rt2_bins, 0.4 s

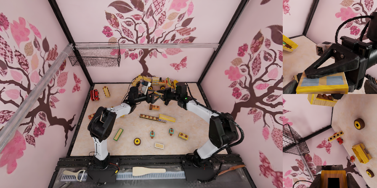R 426 -80 220, 54 75 -38, -49 -9 -87, 31. L 402 -57 243, 31 -95 -6, -83 -30 47, 90. Camera -123 63 887, 63 -1 -77, -2 -100 0

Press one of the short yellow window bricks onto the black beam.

0 128 128 128 128 128 128 206 127 127 122 129 131 128 3
